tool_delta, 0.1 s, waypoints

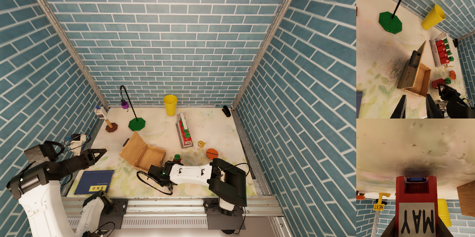R -5 738 263, 18 73 66, -97 1 25, 46. L -345 531 241, 42 57 71, 81 -58 -1, 26. Camera 801, 1 77 64, 100 -1 0

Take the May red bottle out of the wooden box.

R498500497500497500497 L500501500501500500500
